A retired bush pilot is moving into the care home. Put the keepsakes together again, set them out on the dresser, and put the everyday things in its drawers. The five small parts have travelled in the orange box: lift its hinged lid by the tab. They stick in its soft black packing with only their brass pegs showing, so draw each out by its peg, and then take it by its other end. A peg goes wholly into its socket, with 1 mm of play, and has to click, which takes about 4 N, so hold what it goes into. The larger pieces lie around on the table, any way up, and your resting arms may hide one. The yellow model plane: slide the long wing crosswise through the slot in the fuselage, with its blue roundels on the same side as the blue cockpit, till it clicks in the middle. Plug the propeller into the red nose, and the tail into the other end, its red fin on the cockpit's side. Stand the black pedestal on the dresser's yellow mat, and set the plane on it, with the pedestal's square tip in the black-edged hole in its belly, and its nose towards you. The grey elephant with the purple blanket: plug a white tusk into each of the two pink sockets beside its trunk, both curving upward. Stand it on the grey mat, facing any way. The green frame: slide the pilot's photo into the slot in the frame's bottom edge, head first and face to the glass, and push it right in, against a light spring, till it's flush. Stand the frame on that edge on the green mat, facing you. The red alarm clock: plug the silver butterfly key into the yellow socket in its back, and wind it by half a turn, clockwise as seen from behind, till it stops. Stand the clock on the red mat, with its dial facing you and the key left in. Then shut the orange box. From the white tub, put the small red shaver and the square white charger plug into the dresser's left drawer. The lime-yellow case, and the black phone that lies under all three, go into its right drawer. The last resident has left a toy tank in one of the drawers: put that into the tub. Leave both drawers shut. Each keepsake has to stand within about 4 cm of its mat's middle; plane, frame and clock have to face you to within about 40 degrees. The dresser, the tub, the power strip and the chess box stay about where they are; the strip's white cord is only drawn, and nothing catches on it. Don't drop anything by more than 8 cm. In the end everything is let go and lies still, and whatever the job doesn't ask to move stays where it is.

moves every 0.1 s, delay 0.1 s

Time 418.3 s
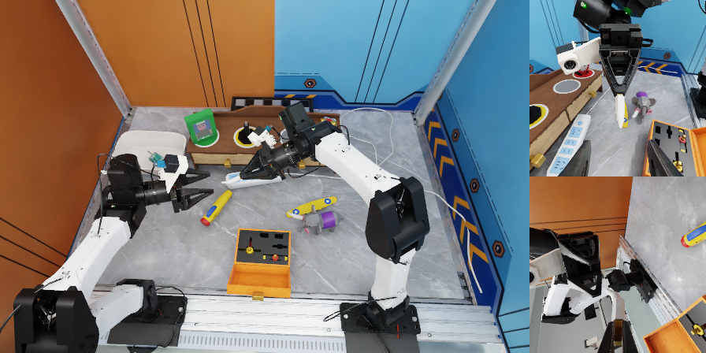C557 R480664354411537474536593507008 L462664349595515527528498404050

R499501505499497507494 L504501507499496501500
R499502505499497505494 L503500507500496501500
R499502504499498504494 L501500507500496501500
R499503504499498503494 L500500507500497501500
R499502504499498503494 L500500506500497500500
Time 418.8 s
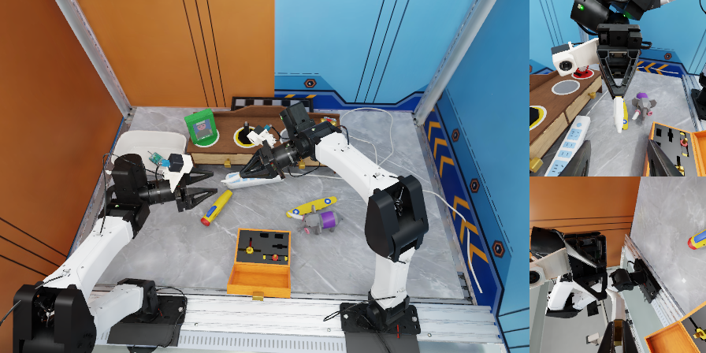C557 R480664355410533473532594508008 L464664349595515528528498404050

R499502504499498503494 L499500505500497500500
R499502504499499503494 L499499505501497500500
R499502504499499503494 L499499504501497501500
R500502504499499502494 L499499504501497501500
R500502503498499502494 L499499504500497501500
